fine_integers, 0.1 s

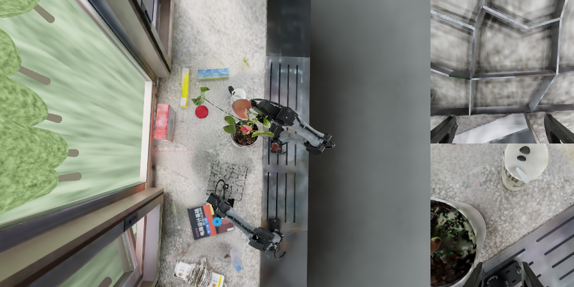R 161 -417 231, 29 -24 -93, -54 -84 5, 40. L 337 105 18, -3 -4 -100, -99 15 3, 92. Camera 397 -149 1437, 0 -7 -100, -100 -4 0
16096,-41686,23135,28257,-8088,5272,4032,33663,10529,1822,20115,-23462,116,9242

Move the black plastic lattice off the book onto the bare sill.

16088,-41677,23159,28249,-8102,5292,3968,33717,10994,2790,20339,-23489,107,9288
